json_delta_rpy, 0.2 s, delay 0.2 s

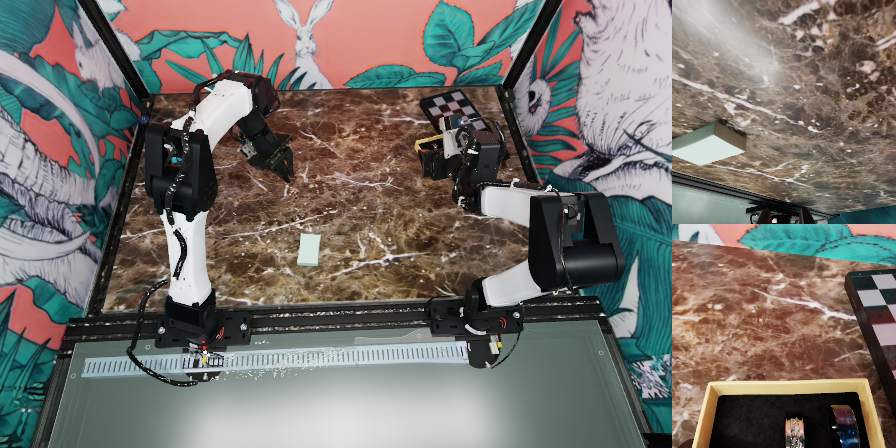R 392 -253 130, 86 20 -46, 23 -97 1, 75. L 336 113 117, -27 -40 -88, 79 -61 3, 16. Camera -182 27 844, 47 -3 -88, -5 -100 1

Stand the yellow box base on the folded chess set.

{"right": {"position": {"x": 13.8, "y": -25.0, "z": -3.4}, "rotation": {"roll": 0.0, "pitch": 0.3, "yaw": -5.0}, "grip": 0.76}, "left": {"grip": 0.17}}
